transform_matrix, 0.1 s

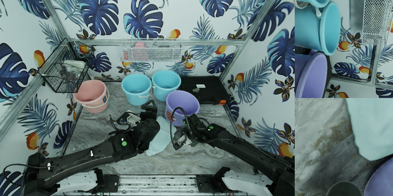R 235 -168 93, 35 11 -93, 77 54 36, 32. L 268 39 315, 95 -21 -24, 24 -2 97, 94. Camera -56 59 807, 63 0 -78, 0 -100 0
right matrix: -0.537 0.766 0.354 0.235 0.837 0.536 0.110 -0.168 -0.106 0.355 -0.929 0.093; gripper: 0.032
left matrix: 0.211 0.239 0.948 0.268 0.977 -0.021 -0.212 0.039 -0.031 0.971 -0.238 0.315; gripper: 0.094

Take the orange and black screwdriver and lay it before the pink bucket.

right matrix: -0.385 0.832 0.399 0.236 0.923 0.348 0.165 -0.168 -0.001 0.432 -0.902 0.127; gripper: 0.000
left matrix: 0.211 0.238 0.948 0.268 0.977 -0.020 -0.212 0.039 -0.032 0.971 -0.237 0.315
